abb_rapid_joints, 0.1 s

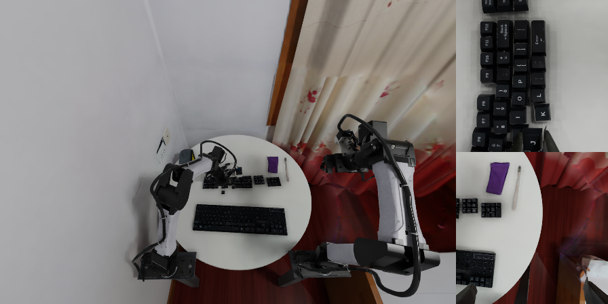R joints -12 77 99 -85 -7 -12, 275 -347 319, 46 2 -89, 3 -100 -1, 92. L joints -24 123 86 -39 27 63, 381 55 40, 2 -50 -86, -100 0 -3, 16. Camera -127 53 883, 65 1 -76, -1 -100 -2
T_ROB_R: MoveAbsJ [-12.3,77.4,98.6,-84.7,-6.5,-12.0], vmax, fine, tool0;
T_ROB_R: g_MoveTo 91.8;
T_ROB_L: MoveAbsJ [-24.4,122.6,85.6,-38.7,27.5,62.5], vmax, fine, tool0;
T_ROB_L: g_MoveTo 15.9;

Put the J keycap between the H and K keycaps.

T_ROB_L: MoveAbsJ [-24.5,122.6,85.3,-38.7,27.4,62.3], vmax, fine, tool0;
T_ROB_L: g_MoveTo 11.8;
